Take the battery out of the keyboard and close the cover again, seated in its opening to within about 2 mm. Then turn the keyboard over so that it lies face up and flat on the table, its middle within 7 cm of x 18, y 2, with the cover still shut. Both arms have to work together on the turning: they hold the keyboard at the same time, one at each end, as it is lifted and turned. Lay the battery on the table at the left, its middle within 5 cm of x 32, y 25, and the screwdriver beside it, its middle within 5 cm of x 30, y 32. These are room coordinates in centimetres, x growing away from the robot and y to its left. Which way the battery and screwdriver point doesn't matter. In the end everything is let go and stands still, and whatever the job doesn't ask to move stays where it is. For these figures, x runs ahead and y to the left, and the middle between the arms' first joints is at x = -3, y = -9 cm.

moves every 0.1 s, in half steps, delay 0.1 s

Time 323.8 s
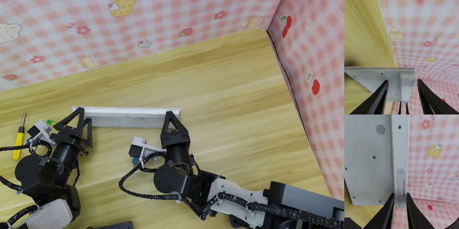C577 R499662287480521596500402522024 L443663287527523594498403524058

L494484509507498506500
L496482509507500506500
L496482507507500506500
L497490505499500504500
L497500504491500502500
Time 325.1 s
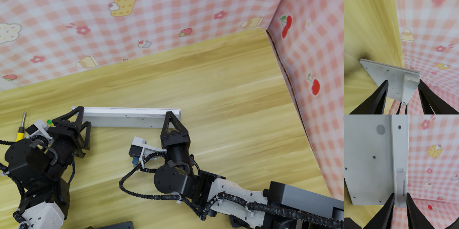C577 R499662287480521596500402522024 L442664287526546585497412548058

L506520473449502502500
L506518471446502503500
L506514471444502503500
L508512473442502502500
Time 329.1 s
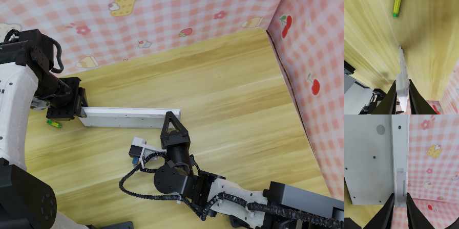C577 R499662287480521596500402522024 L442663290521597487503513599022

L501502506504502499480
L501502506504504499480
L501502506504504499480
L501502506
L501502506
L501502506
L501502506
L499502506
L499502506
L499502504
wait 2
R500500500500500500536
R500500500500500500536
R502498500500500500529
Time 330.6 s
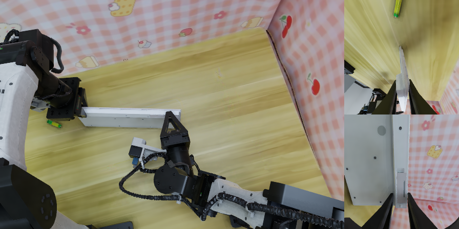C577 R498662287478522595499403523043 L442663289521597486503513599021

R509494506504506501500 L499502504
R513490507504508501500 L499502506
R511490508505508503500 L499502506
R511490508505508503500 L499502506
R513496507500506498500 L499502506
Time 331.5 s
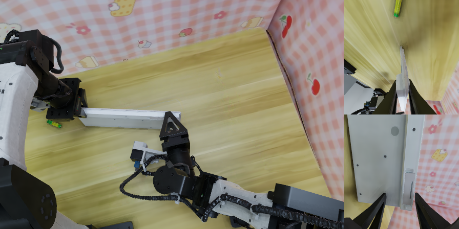C577 R500666285479530593491404528058 L442663289521597486505513599021

R504518491455498493500 L499502506
R501518486449498498500 L499502506
R501520484445500499500 L499502506
R501512484442502504500 L499502506
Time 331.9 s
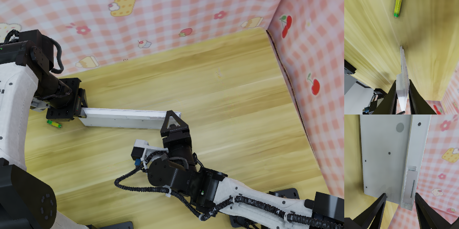C577 R500665285479544587489410543058 L442663289521597486505513599021

R502510482440502506500 L499502506
R502506480437504507500 L499502506
R501504478437504507500 L499502506
R501502478437504507500 L499502506
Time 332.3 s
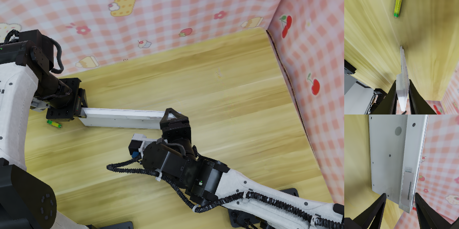C577 R500665285479563575493423563058 L442663289521597486505513599021

R501498478437504509500 L498502508
R499496477437504507500 L498502508
R499498475437504507500 L498502508
R497502475438502505500 L498502508
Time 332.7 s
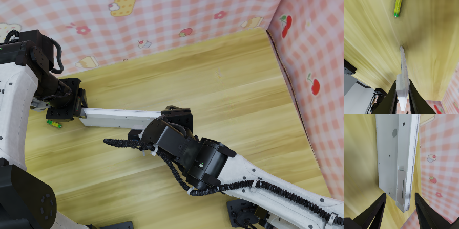C577 R500663285478579557498441581058 L443663289521597486505514599021

R497508473436502505500 L498502508
R497508473436502503500 L498502508
R496506473436502505500 L498502508
R498506471436502505500 L498502508
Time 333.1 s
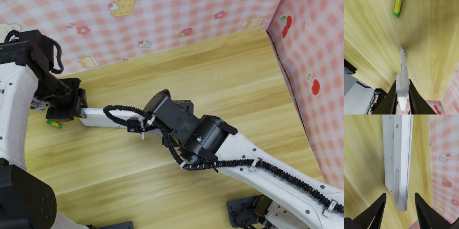C577 R500662286478590537501462593058 L443663289521597486505514599020

R500506469434502505500 L498502508
R499506475436500503500 L498502508
R496504481440500504500 L498502508
R497502477454498503500 L498502508
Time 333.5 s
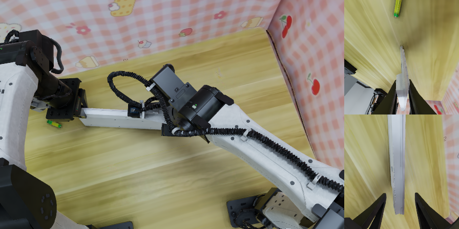C577 R499663287477596514505487599058 L443663289521597486505514599020

R497502477462496504500 L498502508
R496500479465496503500 L498502508
R495498487469496504500 L498502508
R495498493473498503500 L498502508
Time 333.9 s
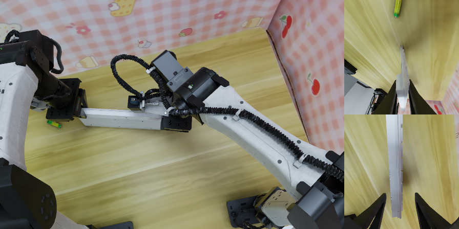C577 R499664288476597502506499600058 L443663289521597486506514599020

R498498491477498503500 L498502508
R496498491479498502500 L498502508
R496498489483498503500 L498502508
R497496485483498503500 L498502508
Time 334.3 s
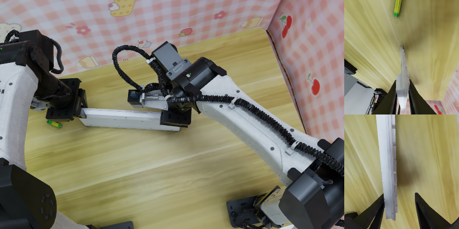C577 R499665289475597498506504600058 L443663289521597485506514599020

R499496484485498503500 L498502508
R499496484485498501500 L498502508
R499496485485498501500 L498502508504494501490
R499496487487500501500 L498502508504494501490
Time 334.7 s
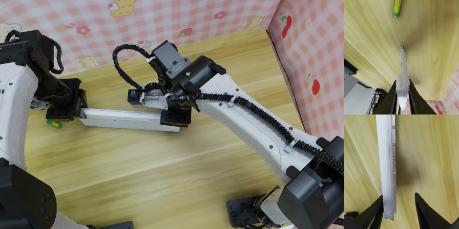C577 R498665289475597495505506600058 L443663289521597485507514599020

R500498490492500500500 L498502508504494501490
R502500490 L498502510504494501490
R501500496 L498502510504494501490
L498502508504494501490
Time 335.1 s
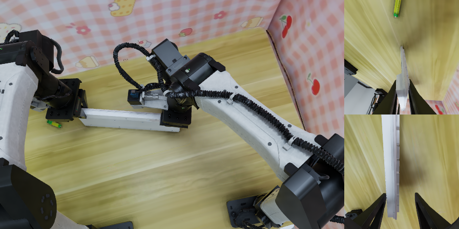C577 R499664287475596491505511599058 L443663289521597485507514599020

L498502508504494501490
R498500502500500500460 L498502510504494501490
R498500502500500500460 L498502510504494501490
R498500502500500500460 L498502510504494501490
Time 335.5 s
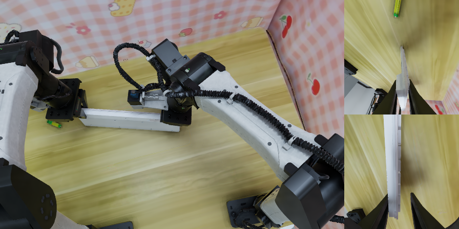C577 R498664286474596488505513599031 L443663289521597485506514599020

R500502518508500500480 L498502508
R500502518509500498481 L498502508
R500502518509500498481 L498502508
R501502516508500500490 L498502508
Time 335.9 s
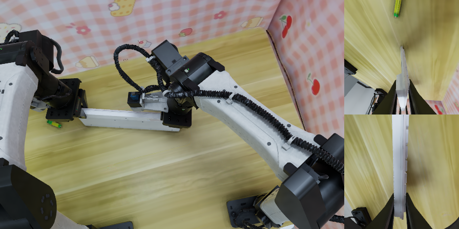C577 R498664285474596486504516599020 L443663289521597485506514599020

R499502516508500500490 L498502508
R499502516508500500490 L498502508
R499502514508500500490 L498502508
R499502516508500500490 L498502508
R499502514508500500490 L498502508
R499502514508500500490 L498502508
R499502516508500500490 L498502508
R499502514508500500490 L498502508
R500494512513500499490 L499494506508496502490
R500486510516502499490 L499486504512496500490
R497474504529502498490 L498474500522498501490
R495460497541504498490 L496462497533498499490
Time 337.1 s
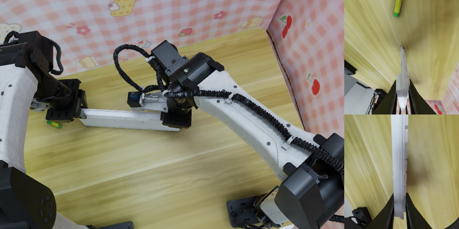C577 R498664285475596486505515599020 L442663288521597487505512599020

R497460495551506500490 L495462497541500498490
R499464487551508502490 L497462493543502499490
R499474477544506503490 L496466479537502500490
R497480475540506504490 L497472473535502499490
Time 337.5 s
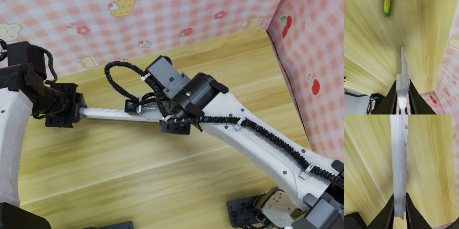C577 R499661284478597508506493600020 L443662289523597507506491599020

R496482473538506504490 L496476471533502499490
R496484469538506504490 L499478467533502499490
R498484471540506504490 L498476469533502499490
R500486471540506504490 L498478471535502499490
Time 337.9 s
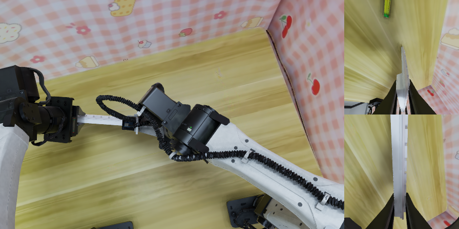C577 R498661279480595525506476597020 L442662284524594523506475597020

R501488476538508506490 L499480475535504497490
R503488478538508506490 L501480478535504497490
R502490480538508506490 L502482480535504497490
R504490482538508506490 L504482482535506497490
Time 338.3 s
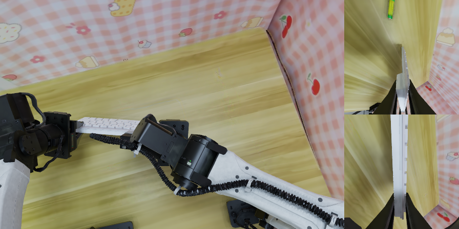C577 R497662274481590539505461592020 L441663279524590537506461592020

R503490484538508506490 L503482484535506497490
R505490487538508506490 L505480487535506497490
R505490487540508506490 L505482487537508498490
R507492487540508506490 L506482489538508496490
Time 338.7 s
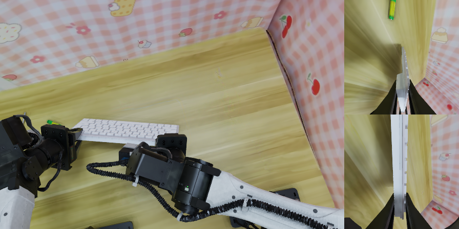C577 R496664270482583552505448585020 L440664275525583549505448585020

R507492487540508506490 L508482491540508496490
R504492489540508506490 L508482493540510496490
R500496488539506508490 L506484493541510498490
R499502487539506508490 L501488494541510498490
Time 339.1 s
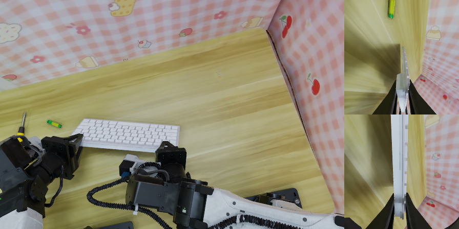C577 R496665267483575564504435576020 L440666271527574561505435576020

R499508487537506508490 L503492495541510500490
R500510488535506507490 L503494496541510500490
R502510490533506509490 L502492500538510502490
R502510490531506508490 L502490502536510503490
